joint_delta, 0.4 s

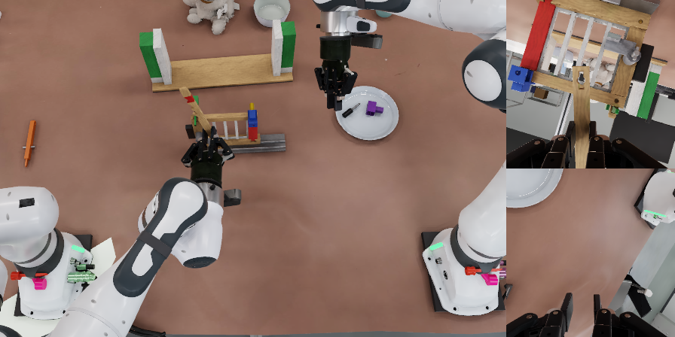R joints 20 21 11 -103 19 84 87, 337 -202 216, -71 -3 -71, -60 -50 62, 27. L joints 7 -72 -102 -152 25 157 40, 271 114 192, 98 -1 -19, -4 95 -29, 18. Camera -298 -1 1232, 41 1 -91, -1 -100 -1

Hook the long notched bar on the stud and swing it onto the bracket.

R509414501398455611434501 L515453416515522448500483
